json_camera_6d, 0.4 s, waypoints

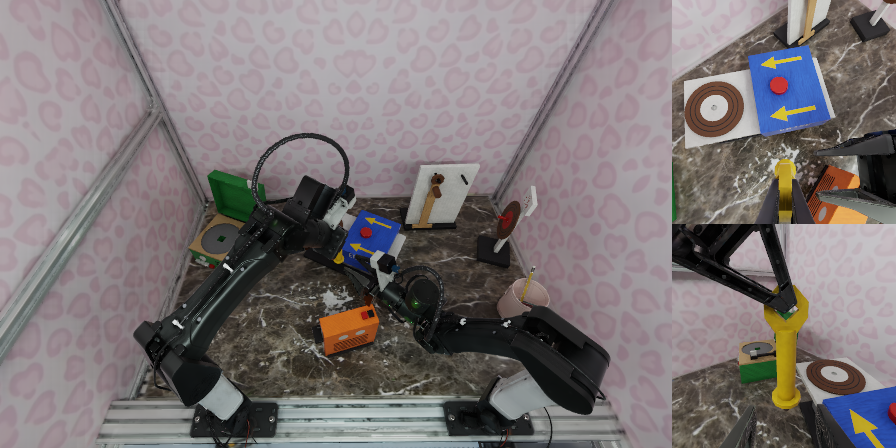R 44 101 760, -77 -55 32, 63 -60 49, 42. L 3 30 719, 41 10 90, 78 48 -41, 8. Camera 887, 0 -64 -77
{"right": {"position": [0.044, 0.101, 0.760], "rotation": [0.075, -0.583, -0.809, 0.634, -0.598, 0.490], "gripper": 0.042}, "left": {"position": [0.003, 0.030, 0.719], "rotation": [0.476, -0.871, -0.126, 0.776, 0.483, -0.406], "gripper": 0.008}}

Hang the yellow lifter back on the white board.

{"right": {"position": [0.033, 0.093, 0.768], "rotation": [0.067, -0.590, -0.805, 0.640, -0.593, 0.488], "gripper": 0.035}, "left": {"position": [0.003, 0.030, 0.719], "rotation": [0.476, -0.870, -0.127, 0.776, 0.483, -0.406], "gripper": 0.000}}
